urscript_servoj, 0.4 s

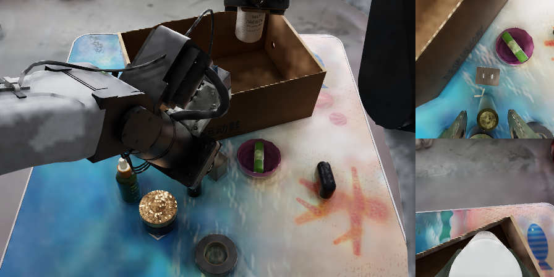R joints 21 129 116 -38 15 20, 563 -55 143, 66 -2 -75, -6 -100 -3, 50. L joints -36 77 45 -28 0 0, 262 41 86, 41 -30 -86, -58 -81 0, 48. Camera -81 21 554, 63 0 -78, 1 -100 0
servoj([0.3720, 2.2521, 2.0266, -0.6625, 0.2652, 0.3562]) # right
rq_move(116) # right
servoj([-0.6282, 1.3453, 0.7829, -0.4802, 0.0016, -0.0024]) # left
rq_move(122) # left

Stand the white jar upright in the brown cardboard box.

servoj([0.3724, 2.2999, 1.9733, -0.6213, 0.2627, 0.3506]) # right
rq_move(155) # right
servoj([-0.6274, 1.3707, 0.7458, -0.4298, 0.0024, -0.0014]) # left
rq_move(123) # left
